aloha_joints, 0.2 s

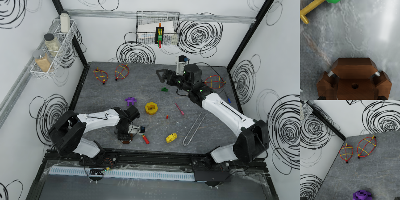R joints 32 80 66 -2 -12 36, 368 -31 324, 68 67 -28, 41 -67 -62, 89. L joints -44 79 37 -48 0 42, 138 168 33, 0 -1 -100, -100 -8 0, 53. Camera -197 24 930, 55 1 -84, 4 -100 1
[-0.761, 1.387, 0.651, -0.839, 0.006, 0.730, 0.59, 0.555, 1.391, 1.147, -0.038, -0.202, 0.636, 0.99]

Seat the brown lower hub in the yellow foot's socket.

[-0.761, 1.392, 0.641, -0.839, 0.000, 0.728, 0.59, 0.482, 1.357, 1.070, -0.027, -0.503, 0.738, 1.00]
